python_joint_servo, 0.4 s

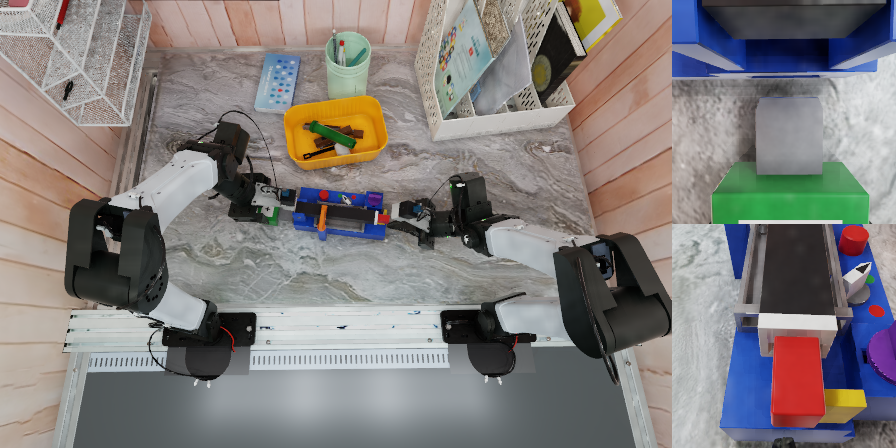R joints 16 84 23 7 -50 -51, 220 -105 38, 13 85 -52, 99 -13 4, 0. L joints -12 97 58 -50 20 86, 265 187 34, -6 -33 -94, -99 16 1, 56. Camera -18 20 808, 30 1 -95, -1 -100 -1
right.servo_j([0.277, 1.461, 0.395, 0.116, -0.880, -0.893])
right.gripper.move(0.000)
left.servo_j([-0.213, 1.687, 1.012, -0.877, 0.350, 1.505])
left.gripper.move(0.056)

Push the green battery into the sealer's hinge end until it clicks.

right.servo_j([0.285, 1.476, 0.360, 0.153, -0.870, -0.860])
left.servo_j([-0.228, 1.669, 0.996, -0.855, 0.337, 1.471])
left.gripper.move(0.045)
